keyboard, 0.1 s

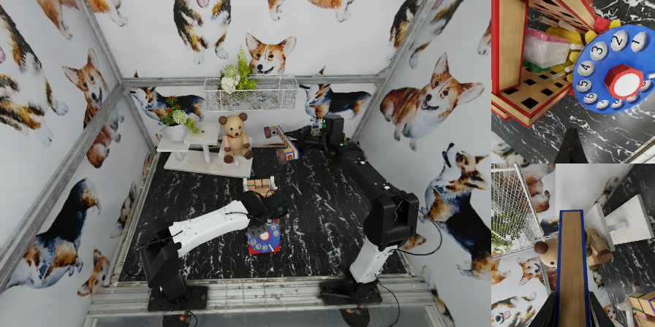R 165 566 626, -76 33 57, 18 94 -30, 31. L 21 725 346, -4 92 39, 39 37 -84, 0. Camera 884, 0 76 65, 100 0 0

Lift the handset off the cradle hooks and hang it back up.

R> a7 r4 w12 j1 x31
